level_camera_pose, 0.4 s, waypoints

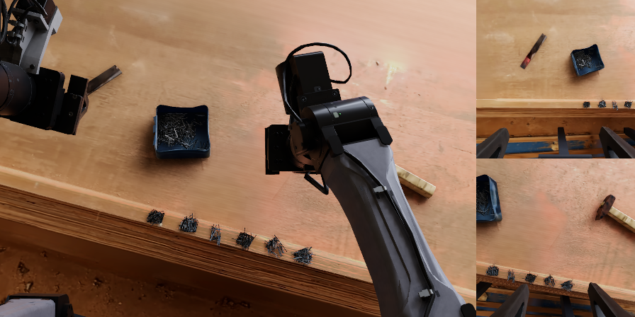R 147 672 313, 7 95 32, 100 -7 -1, 63. L -203 549 328, 12 88 46, 97 -2 -23, 92. Camera 872, 7 91 41, 100 -8 0
R537668328507595532600493499063 L449637332512588546597498477092

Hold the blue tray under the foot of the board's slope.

R509682351508594532599490504048
